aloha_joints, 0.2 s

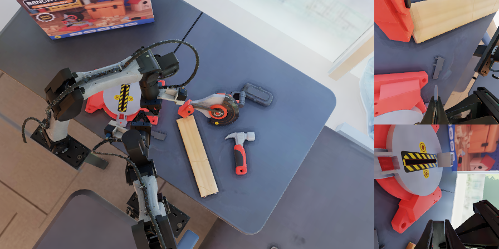R joints 50 62 15 17 13 -76, 232 8 105, 72 51 -48, 46 17 87, 18. L joints -28 114 92 -76 28 30, 268 -24 106, -34 -35 -88, -74 -47 47, 3. Camera 75 -276 1355, 17 11 -98, 55 -83 0
[-0.493, 1.998, 1.610, -1.327, 0.484, 0.516, 0.03, 0.880, 1.084, 0.269, 0.304, 0.230, -1.319, 0.19]

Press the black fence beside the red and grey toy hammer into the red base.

[-0.495, 2.001, 1.609, -1.330, 0.488, 0.513, 0.00, 0.880, 1.084, 0.269, 0.304, 0.230, -1.319, 0.33]
